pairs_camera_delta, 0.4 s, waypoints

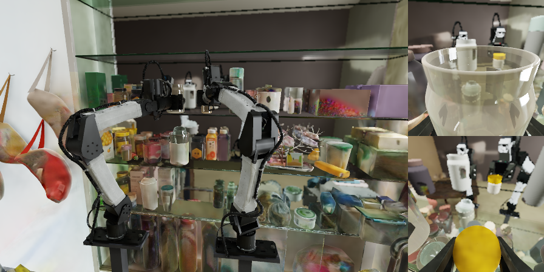R 12 -163 1004, -11 -1 99, 99 -2 11, 52. L -135 -169 1028, 33 -25 91, 94 8 -32, 82. Camera 637, 0 -98 -21

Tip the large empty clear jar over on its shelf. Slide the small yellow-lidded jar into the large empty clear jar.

R: position x=+1 y=-9 z=-5 rotation rx=-0.9 ry=+0.0 rz=-0.4 grip=-16 | L: position x=-1 y=-18 z=-6 rotation rx=-0.5 ry=-0.1 rz=+0.5 grip=-26
